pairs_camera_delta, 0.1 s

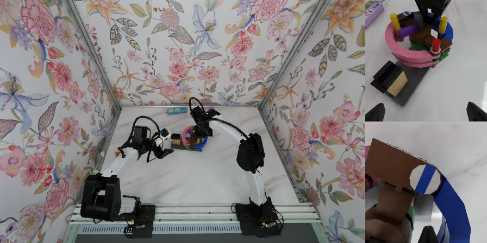R 118 93 941, 0 45 89, 100 0 0, 0. L -79 130 848, 77 6 64, 43 70 -58, 86. Camera 892, 0 -63 -77

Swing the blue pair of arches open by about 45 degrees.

R: position x=+2 y=-2 z=-1 rotation rx=+0.4 ry=-0.2 rz=-0.1 | L: rotation rx=+0.0 ry=+0.0 rz=+0.1 grip=+1
